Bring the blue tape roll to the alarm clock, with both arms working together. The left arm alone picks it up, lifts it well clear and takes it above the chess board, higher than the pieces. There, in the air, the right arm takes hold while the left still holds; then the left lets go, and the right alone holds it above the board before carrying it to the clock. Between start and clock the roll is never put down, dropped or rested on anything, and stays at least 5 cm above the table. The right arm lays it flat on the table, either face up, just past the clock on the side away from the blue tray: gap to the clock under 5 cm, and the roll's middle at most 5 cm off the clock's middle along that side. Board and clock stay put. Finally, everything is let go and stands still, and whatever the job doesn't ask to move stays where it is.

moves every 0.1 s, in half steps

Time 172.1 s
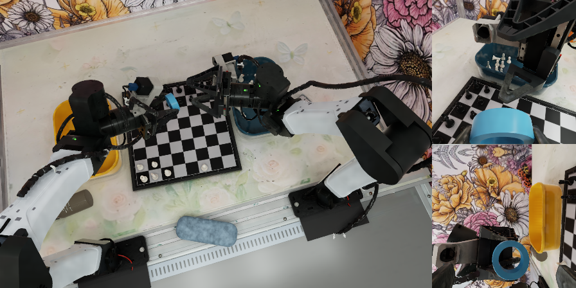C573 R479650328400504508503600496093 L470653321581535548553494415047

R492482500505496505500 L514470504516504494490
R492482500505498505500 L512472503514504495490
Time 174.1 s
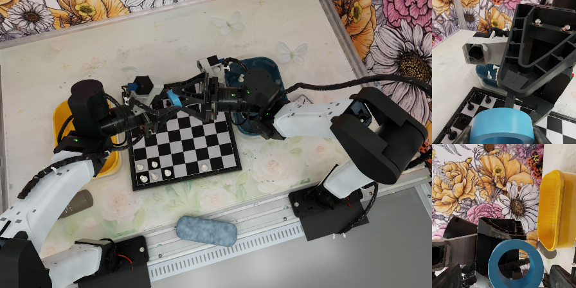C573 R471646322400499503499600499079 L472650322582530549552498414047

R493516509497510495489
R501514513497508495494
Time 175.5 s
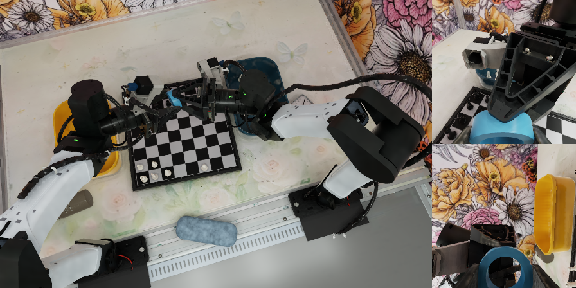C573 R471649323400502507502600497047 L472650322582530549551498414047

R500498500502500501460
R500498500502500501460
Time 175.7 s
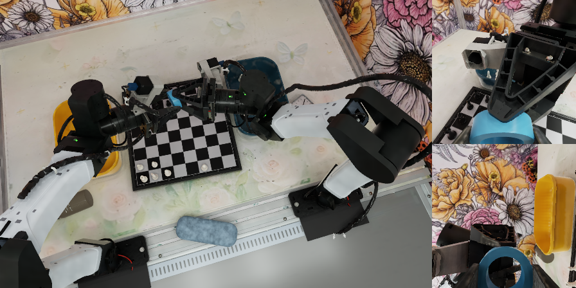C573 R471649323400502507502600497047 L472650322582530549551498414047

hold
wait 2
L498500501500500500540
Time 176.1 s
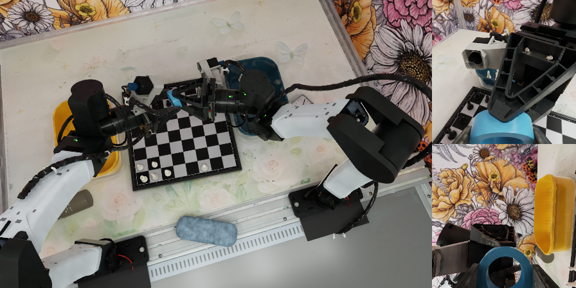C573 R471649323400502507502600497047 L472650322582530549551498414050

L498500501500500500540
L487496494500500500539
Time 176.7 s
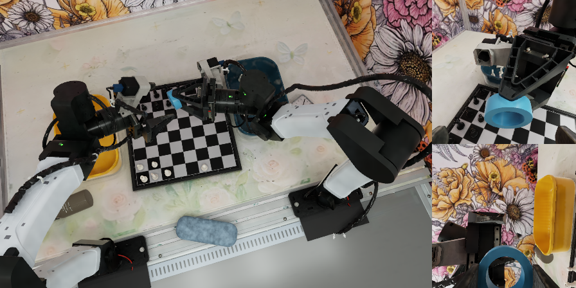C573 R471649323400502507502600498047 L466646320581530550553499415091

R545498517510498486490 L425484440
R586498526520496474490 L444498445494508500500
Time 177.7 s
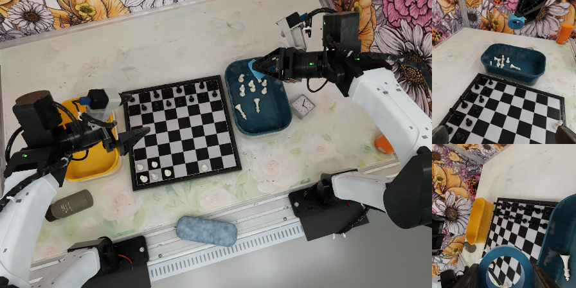C573 R524646343414546523552577537047 L454644311582530548551497414091

R662546461517472445490 L501498498
R657552458515472444490
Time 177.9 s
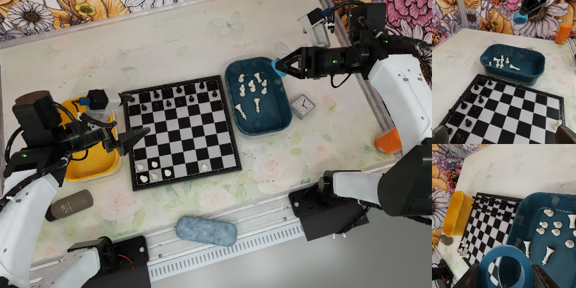C573 R535647344420554525560568543047 L454643310582530548551498414091

R652550461515474446490
R648548466517476447490
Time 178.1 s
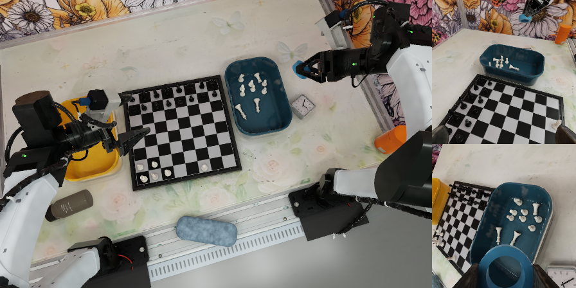C573 R552651345431566528570551550047 L454643310583530548551498414091

R646546474520476450490
R645552480520478450490
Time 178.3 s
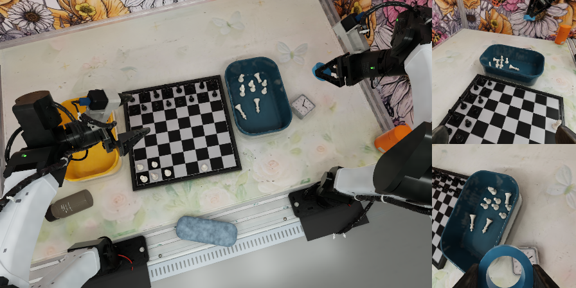C573 R562653345438572532574540554047 L454643310583530548551498414091

R642556487521478452490
R625564489520480456490
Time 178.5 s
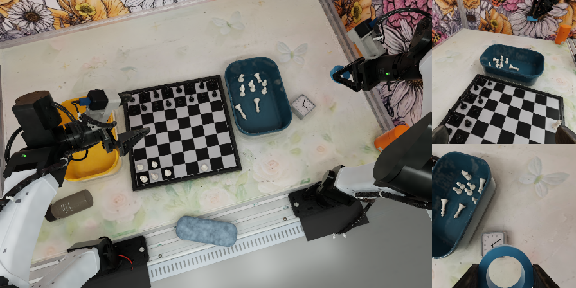C573 R578658345451579537578521559047 L454643310583530548551498414091

R611572495520482458490
R578580496514484471490
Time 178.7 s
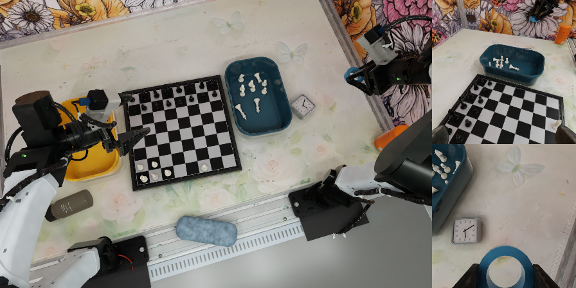C573 R588662346460581542578506563047 L454643310583530548551498414091

R552588491507488483490
R523576492499492496490
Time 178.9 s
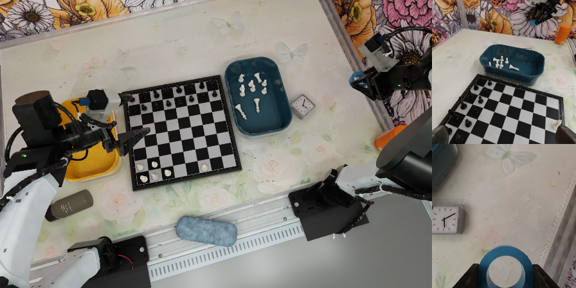C573 R593668346464582543576500565047 L454643310583530548551498414091

R507562489496494501490
R492540490495496505490
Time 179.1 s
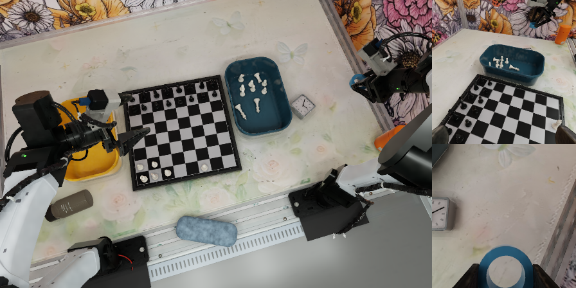C573 R595671347465583544575496566047 L454643310583530548551498414091

R488528484492498508490
R484522481491500512490
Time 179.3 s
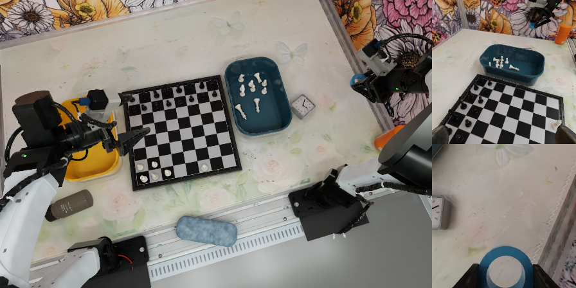C573 R595672347466583545574494567047 L454643310583530548551498414091

R481522478488502513490
R480522476488502515490
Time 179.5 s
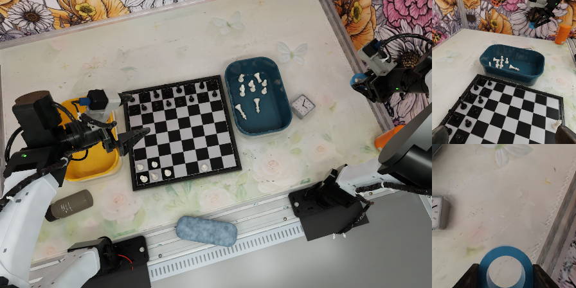C573 R595672348466583545574493567047 L454643310583530548551498414091

R480522476486502515490
R481518478488502515490
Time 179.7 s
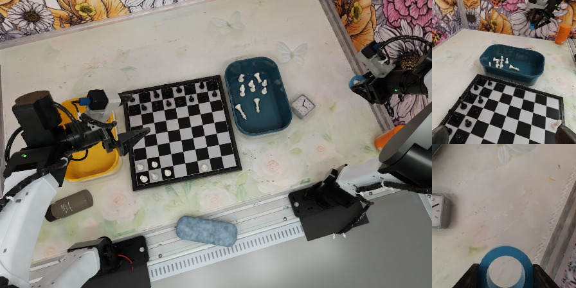C573 R595674347465583544574496567047 L454643310583530548551498414091

R483510485491502512490
R486504490495502509490
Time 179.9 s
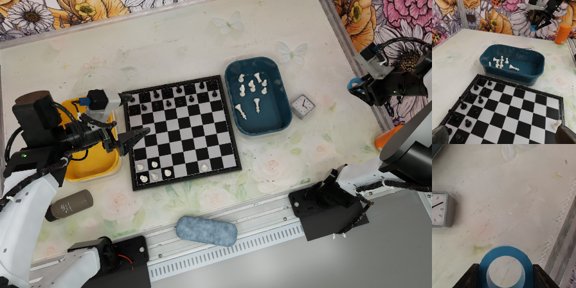C573 R594675345464583542574499567047 L454643310583530548551498414091

R491500495498502508490
R492498498
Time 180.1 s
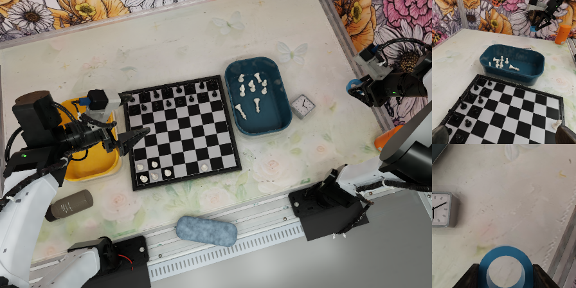C573 R594675345463583541574500567047 L454643310583530548551498414091

R496496501
hold
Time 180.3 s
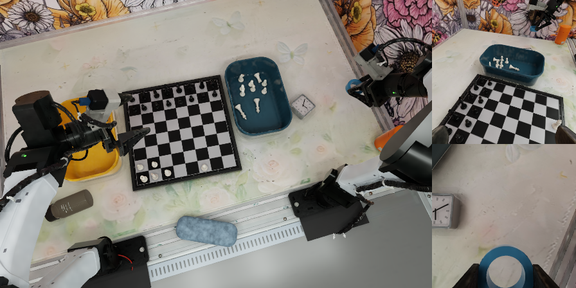C573 R593675345462583541575501567047 L454643310583530548551498414091

hold
hold
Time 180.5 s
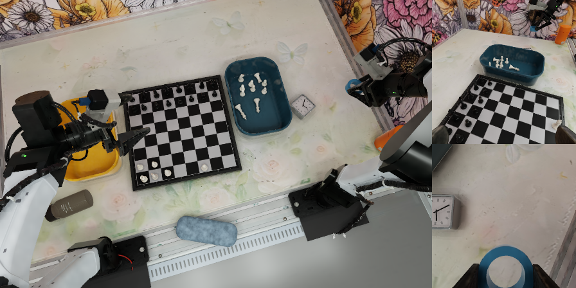C573 R593675345461583541575502566047 L454643310583530548551498414091

hold
R484500498501486498490
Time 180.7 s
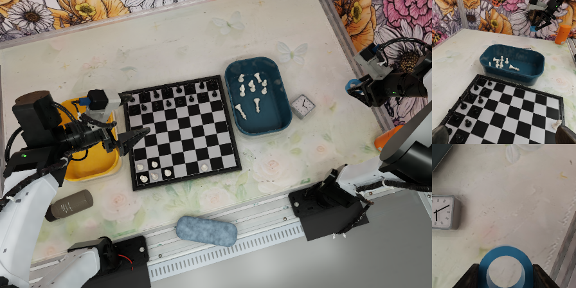C573 R593675345461583541575502566047 L454643310583530548551498414091

R466500495501472498490
R441502490501454498490
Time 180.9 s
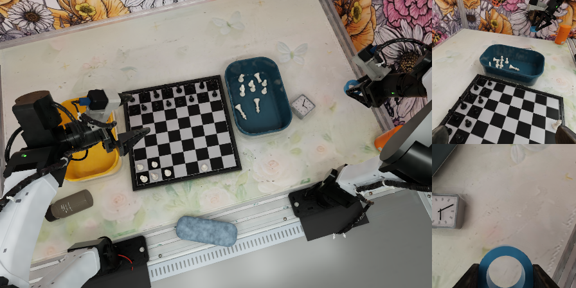C573 R591675344459583538571503570047 L454643310583530548551498414091

R423502487502438499490
R432522490504430499490
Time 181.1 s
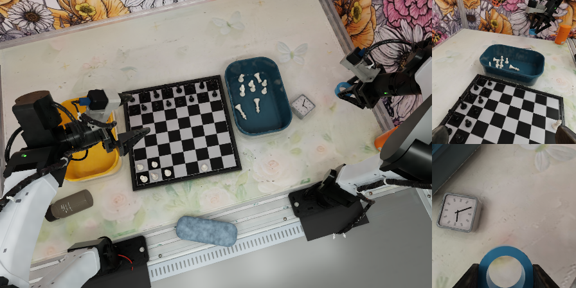C573 R584676343453583531560504580047 L454643310583530548551498414091

R450540493505428497490
R476556498507444498490
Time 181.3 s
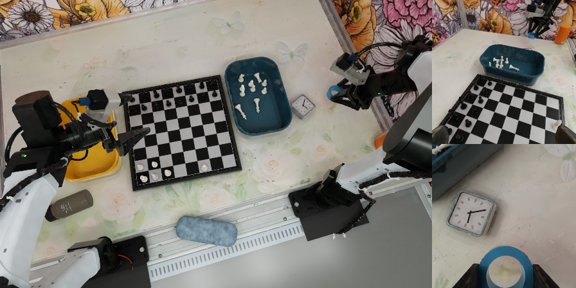C573 R581679342449582524550505587047 L454643310583530548551498414091

R488560499507460496490
R498554501510474494490
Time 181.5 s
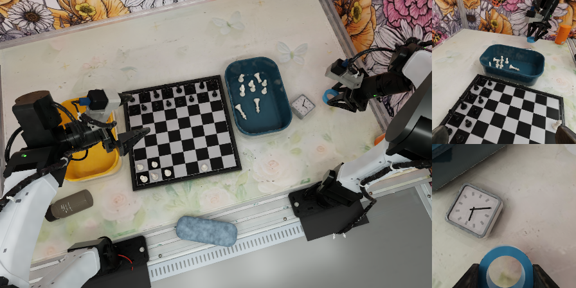C573 R580685341446582518539506592047 L454643310583530548551498414091

R499554504510484494490
R499550504507488496490
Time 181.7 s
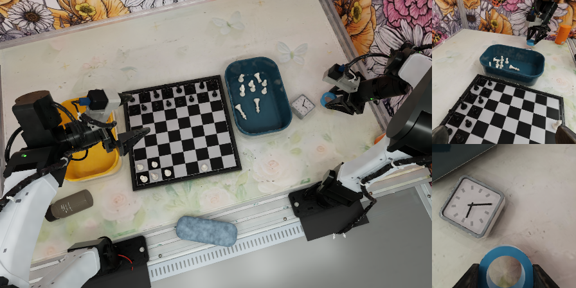C573 R580688341446582518537505593047 L454643310583530548551498414091

R500542506507490496490
R500532506505492495490
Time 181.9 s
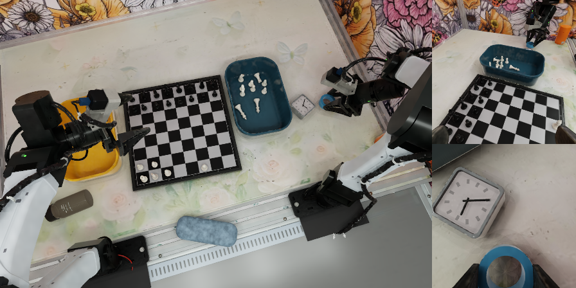C573 R580692341446582518536504593047 L454643310583530548551498414091

R498526506505492495490
R499518504504494495490
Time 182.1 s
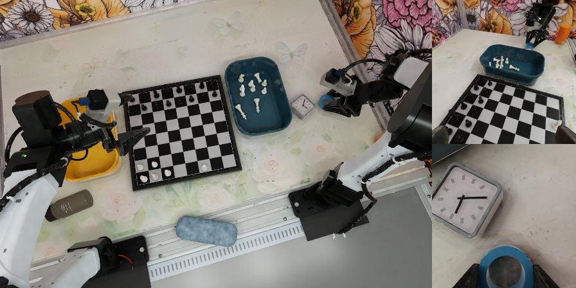C573 R580693341446582518536503593047 L454643310583530548551498414091

R498512501503494497490
R498508499503494497490
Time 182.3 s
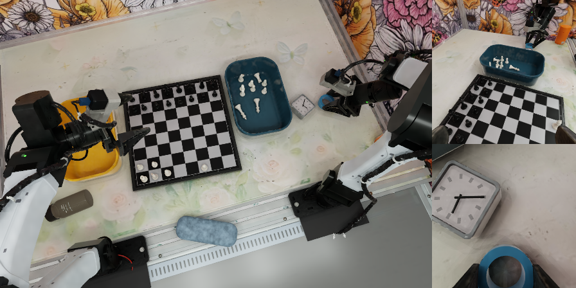C573 R580694342446582519536502593047 L454643310583530548551498414091

R497508497501494498490
R497508497501494498490
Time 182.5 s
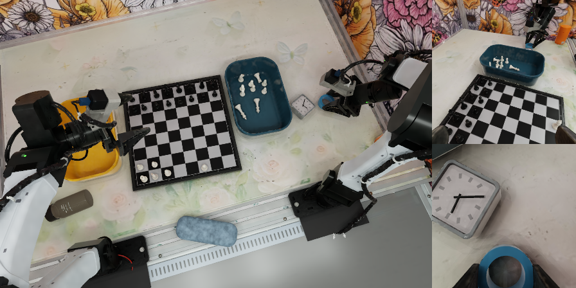C573 R580694342446582519536502593047 L454643310583530548551498414091

R497506497501494498490
R497506497501494498490
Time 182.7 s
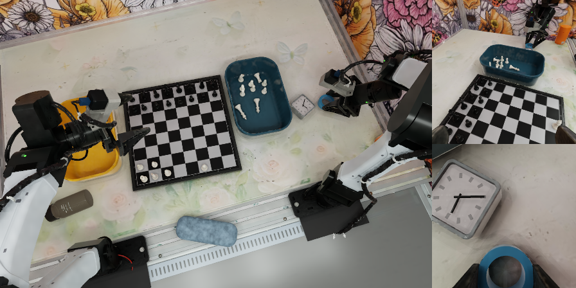C573 R580694342446582519535501594047 L454643310583530548551498414091

R499504498
R501504498
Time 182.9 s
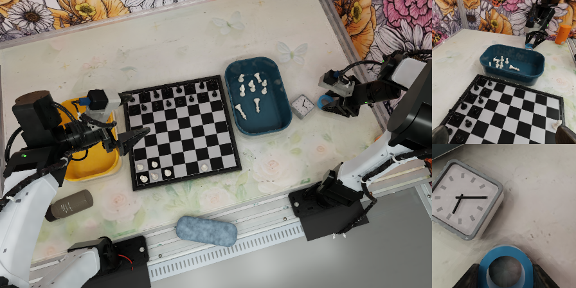C573 R579695342446582518534501594047 L454643310583530548551498414091

hold
hold
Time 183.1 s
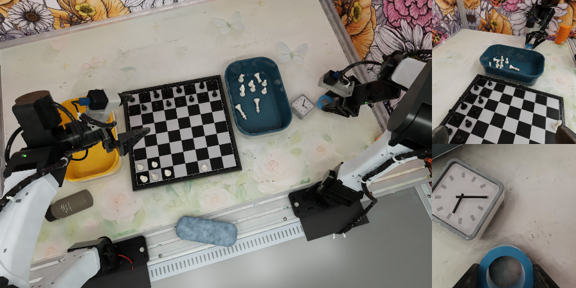C573 R579695342446582518533501594047 L454643310583530548551498414091

hold
R502500499499500498526
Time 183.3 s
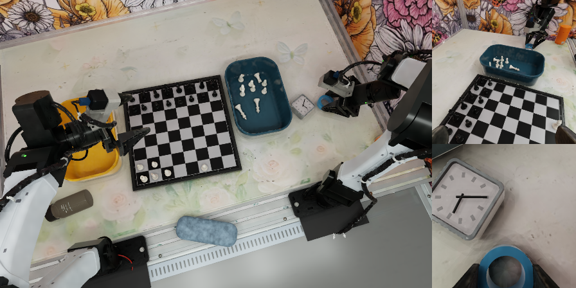C573 R579695342446582518533501594048 L454643310583530548551498414091

R502498501499500498526
R501476504498500499523
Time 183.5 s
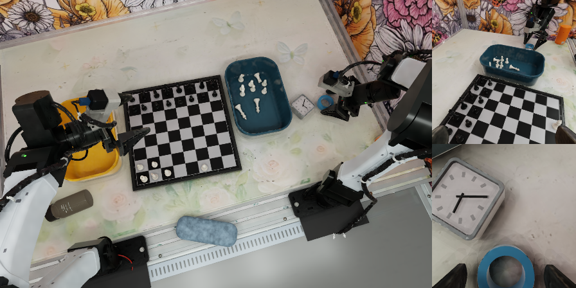C573 R579695342446582518533501594071 L454643310583530548551498414091

R502452509
R508424508
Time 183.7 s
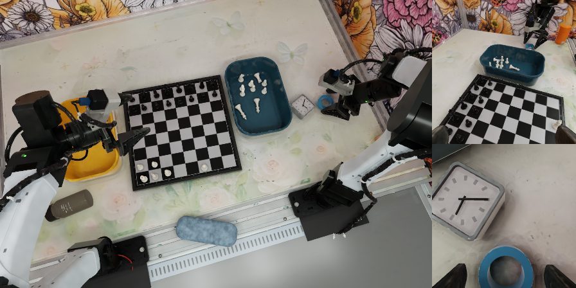C573 R579693342446582517533502594071 L454643310583530548551498414091

R513404506
R538406483
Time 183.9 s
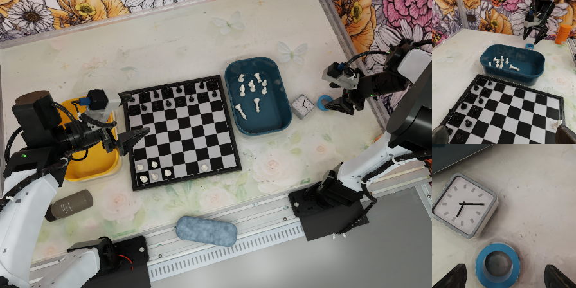C573 R580687344446582518532501595071 L454643310583530548551498414091

R560416464
R566442456
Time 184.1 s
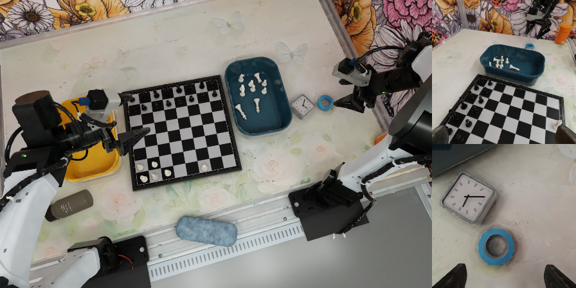C573 R584682343446582519534500594071 L454643310583530548551498414091

R553460457
R523474469
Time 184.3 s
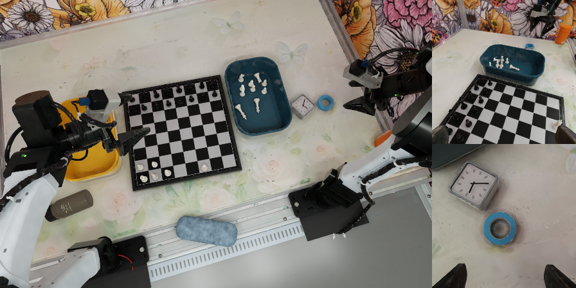C573 R590680340447582519535501594071 L454643310583530548551498414091

R509482482
R509486490
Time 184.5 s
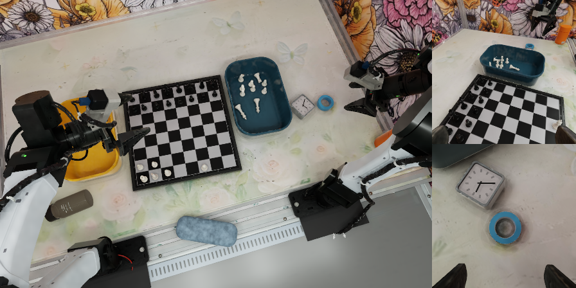C573 R590679338445582517532502595071 L454643310583530548551498414091

R510488494
R511488497
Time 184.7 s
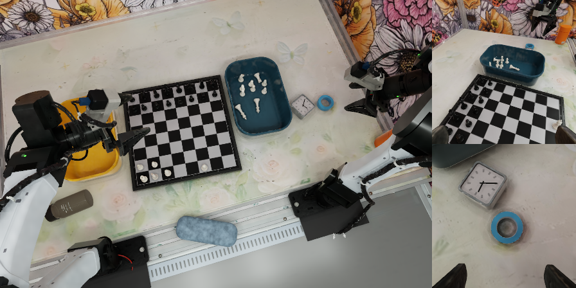C573 R590679338445582517532502595071 L454643310583530548551498414091

R511490499
R510492501
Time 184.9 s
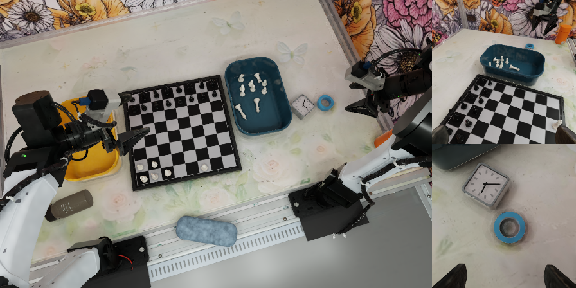C573 R589678337445582515532503595071 L454643310583530548551498414091

R511496505
R511498507505504497500
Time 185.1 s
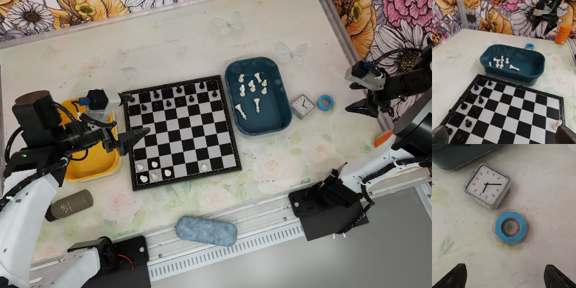C573 R589678337444582515532504595071 L454643310583530548551498414091

R511498507505502495500
R511498507505502495500
R499496504505510495500
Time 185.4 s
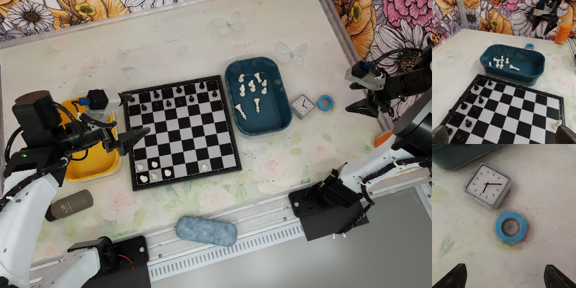C573 R589678337445582515532504595071 L454643310583530548551498414091

R487496503505516497500
R471492498505524497500
